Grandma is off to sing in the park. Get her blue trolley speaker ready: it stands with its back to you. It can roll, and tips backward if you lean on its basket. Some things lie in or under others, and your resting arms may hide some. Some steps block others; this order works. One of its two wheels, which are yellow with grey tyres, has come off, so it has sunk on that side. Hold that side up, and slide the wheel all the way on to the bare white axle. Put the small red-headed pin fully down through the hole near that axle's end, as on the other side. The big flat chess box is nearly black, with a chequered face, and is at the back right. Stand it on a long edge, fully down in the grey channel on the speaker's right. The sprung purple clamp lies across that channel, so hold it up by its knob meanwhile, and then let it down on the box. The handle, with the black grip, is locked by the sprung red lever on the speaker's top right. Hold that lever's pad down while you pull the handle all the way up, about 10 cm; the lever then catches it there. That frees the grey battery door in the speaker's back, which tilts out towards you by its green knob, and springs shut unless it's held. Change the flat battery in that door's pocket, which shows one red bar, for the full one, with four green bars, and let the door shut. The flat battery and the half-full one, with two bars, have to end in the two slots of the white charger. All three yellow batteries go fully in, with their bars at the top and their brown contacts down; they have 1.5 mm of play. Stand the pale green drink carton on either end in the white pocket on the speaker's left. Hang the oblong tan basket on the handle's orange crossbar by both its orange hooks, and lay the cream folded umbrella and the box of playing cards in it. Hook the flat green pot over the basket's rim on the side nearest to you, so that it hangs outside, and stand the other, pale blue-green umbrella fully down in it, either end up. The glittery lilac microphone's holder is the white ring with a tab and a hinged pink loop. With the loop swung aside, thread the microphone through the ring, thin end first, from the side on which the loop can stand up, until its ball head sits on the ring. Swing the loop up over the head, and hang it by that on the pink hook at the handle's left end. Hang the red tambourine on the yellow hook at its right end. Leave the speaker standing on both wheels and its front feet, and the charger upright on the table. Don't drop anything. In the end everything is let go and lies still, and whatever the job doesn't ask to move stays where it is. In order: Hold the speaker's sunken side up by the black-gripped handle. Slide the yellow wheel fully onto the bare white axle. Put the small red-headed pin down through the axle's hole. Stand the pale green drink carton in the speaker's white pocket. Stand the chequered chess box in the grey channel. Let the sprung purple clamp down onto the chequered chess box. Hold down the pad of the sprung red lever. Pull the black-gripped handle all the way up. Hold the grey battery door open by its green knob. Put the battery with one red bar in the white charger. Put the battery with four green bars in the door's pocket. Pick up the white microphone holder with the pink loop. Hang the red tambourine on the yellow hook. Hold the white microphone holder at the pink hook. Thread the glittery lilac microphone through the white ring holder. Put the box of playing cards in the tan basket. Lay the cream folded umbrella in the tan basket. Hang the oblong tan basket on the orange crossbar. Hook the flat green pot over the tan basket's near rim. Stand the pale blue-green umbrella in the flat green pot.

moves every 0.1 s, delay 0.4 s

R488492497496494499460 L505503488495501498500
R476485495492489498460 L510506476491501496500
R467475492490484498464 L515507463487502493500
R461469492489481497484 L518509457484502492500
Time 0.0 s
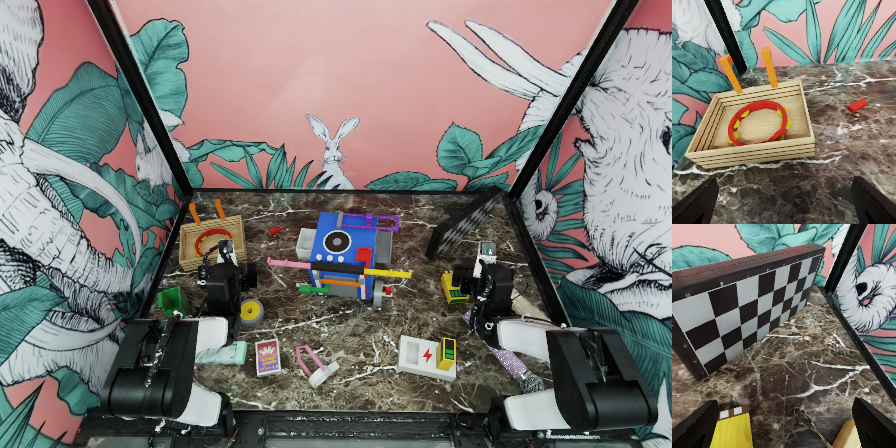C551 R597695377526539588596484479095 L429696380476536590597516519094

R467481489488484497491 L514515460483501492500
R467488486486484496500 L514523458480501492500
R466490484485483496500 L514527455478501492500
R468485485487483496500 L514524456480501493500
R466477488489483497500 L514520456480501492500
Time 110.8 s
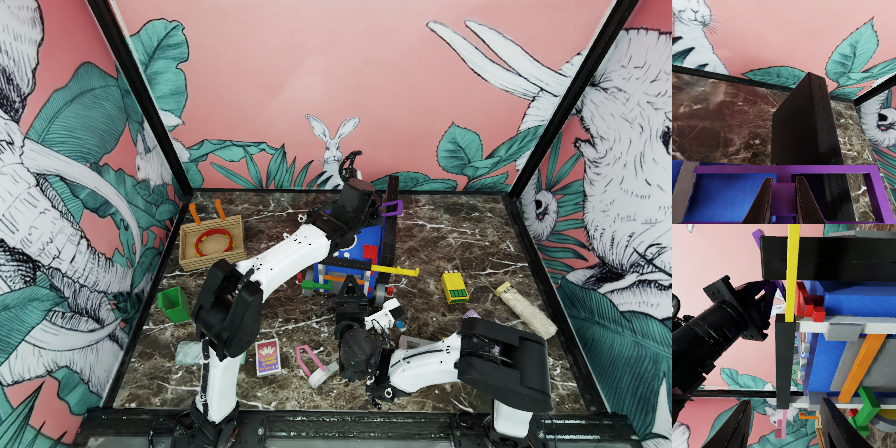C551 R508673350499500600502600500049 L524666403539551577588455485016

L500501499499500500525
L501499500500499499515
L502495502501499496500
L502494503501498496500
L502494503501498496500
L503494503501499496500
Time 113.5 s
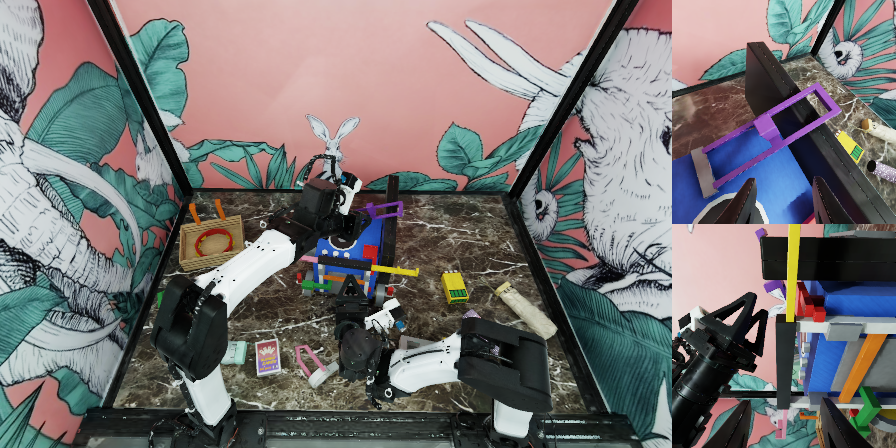C551 R508673350499500600502600500049 L517663388570550551569475432039

L503517480505532509500
L502516480505532509500
L501515479505533509500
L499515479504532508500
L498516477503532508500
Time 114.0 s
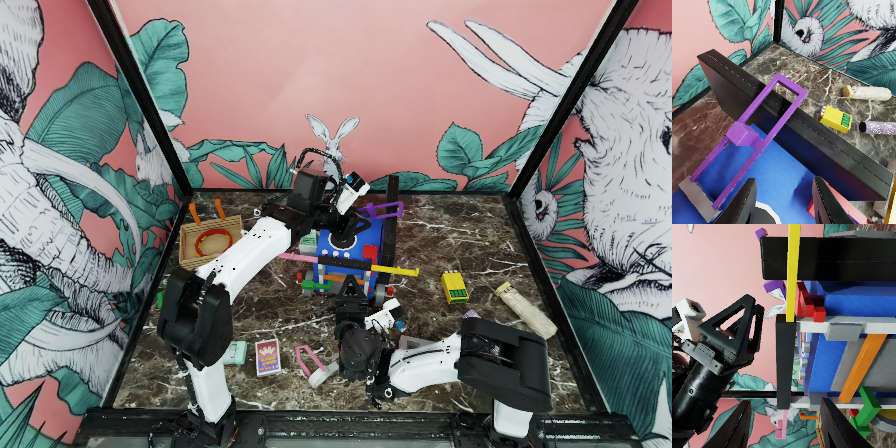C551 R508673350499500600502600500049 L518662386579552532543489410039

L497518475502532508500
L497517474501532508500
L496517473500531508500
L495515474498523506500
L494513474495516504500
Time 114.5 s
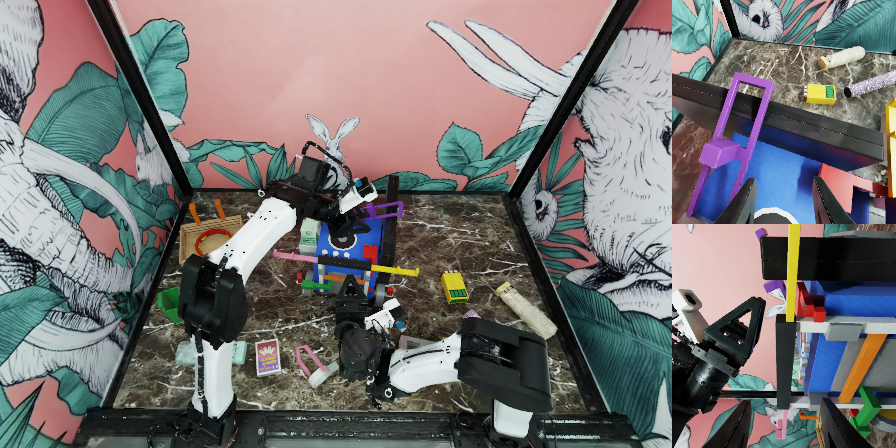C551 R508673350499500600502600500049 L519664385581559509507505400039

L494511476493510502500
L496507482493507500500
L498506486493505499500
L499505488493504499500
L499504491494503499500
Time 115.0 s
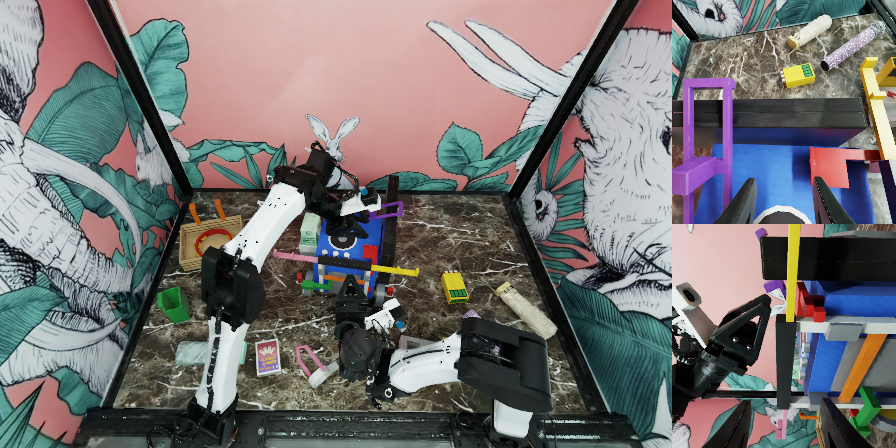C551 R508673350499500600502600500049 L518667382576564496487509401039

L499502494496501499500
L499500497
hold
hold
hold
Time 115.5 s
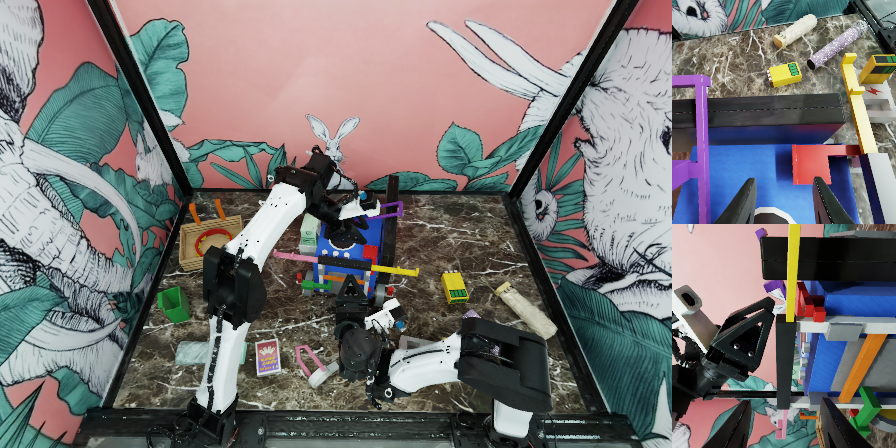C551 R508673350499500600502600500049 L518668379576564489483504402039

hold
hold
hold
L500497501
L500497501
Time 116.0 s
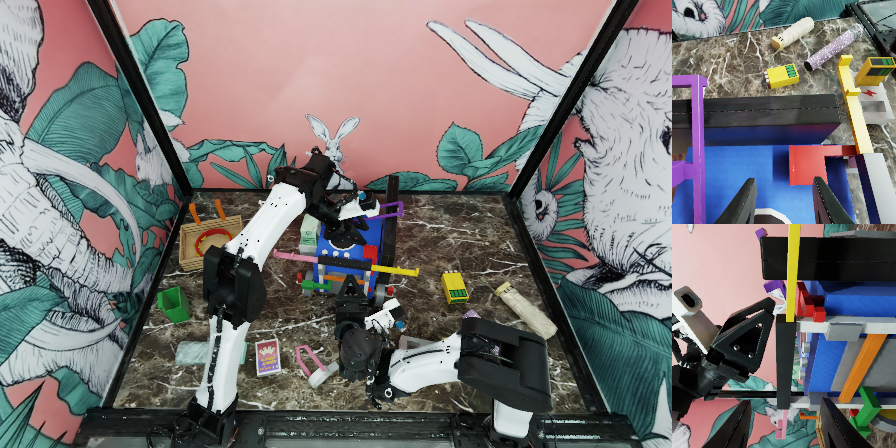C551 R508673350499500600502600500049 L518669378577563488483503402039

L500497501
R501500508500499501485 L507502502502499499500
R502500516500499502485 L513507503503499499500
R502500520500499502492 L515510502503499499500
R501500521 L514507503504500498500
R498501518 L512505504505500499500
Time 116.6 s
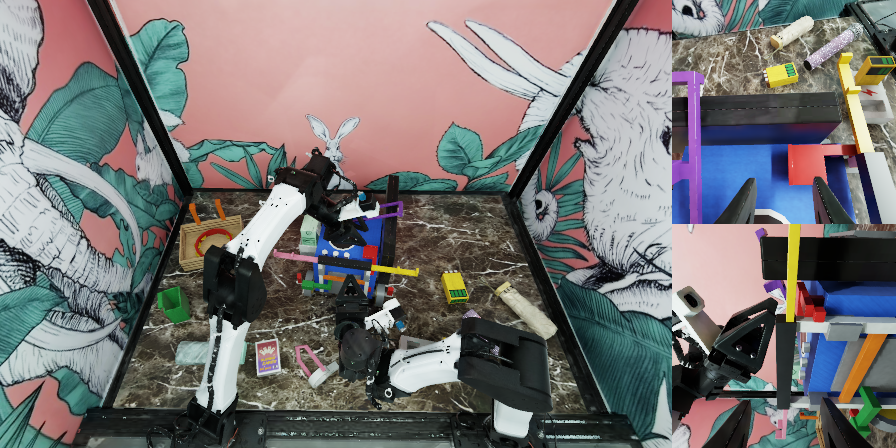C551 R508673350499500600502600500043 L518669379577563489483503401039

R496502516 L509503507505500499500
R496504516 L506505507504500499500
R496506515 L505508506
R496508513 L504511505
R496509512 L504510504
